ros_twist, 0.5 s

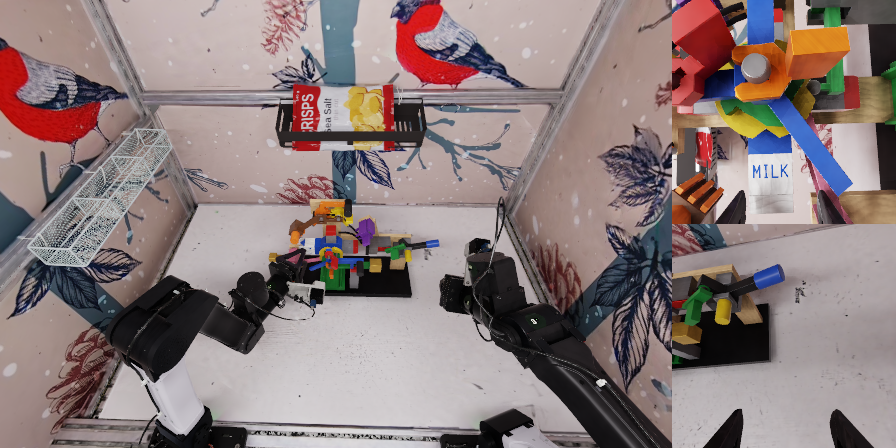R 275 -241 203, 75 6 -66, -6 -99 -16, 54. L 392 111 144, 87 -49 -3, -2 2 -100, 44. Camera -120 -6 802, 70 4 -72, 3 -100 -2

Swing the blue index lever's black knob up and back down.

right_twist: {linear: {x: 0.021, y: 0.166, z: -0.034}, angular: {x: 0.66, y: -0.41, z: -0.12}}
right_gripper: {position: 0.044}
left_twist: {linear: {x: -0.066, y: 0.067, z: -0.002}, angular: {x: -0.24, y: 0.33, z: 0.17}}
left_gripper: {position: 0.048}
